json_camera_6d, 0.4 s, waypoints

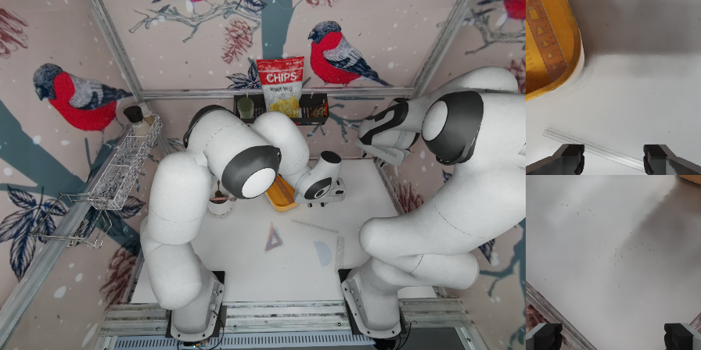R 482 -67 956, 0 65 76, -71 -53 46, 73. L 229 126 934, 1 66 75, 100 -4 2, 42. Camera 894, -1 -65 -76
{"right": {"position": [0.482, -0.067, 0.956], "rotation": [-0.708, 0.537, -0.460, -0.707, -0.535, 0.463], "gripper": 0.073}, "left": {"position": [0.229, 0.126, 0.934], "rotation": [-0.048, -0.750, 0.660, 0.999, -0.045, 0.022], "gripper": 0.042}}

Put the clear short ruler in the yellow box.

{"right": {"position": [0.482, -0.067, 0.956], "rotation": [-0.708, 0.537, -0.459, -0.706, -0.535, 0.463], "gripper": 0.074}, "left": {"position": [0.326, 0.226, 0.867], "rotation": [0.255, -0.730, 0.634, 0.967, 0.187, -0.174], "gripper": 0.042}}
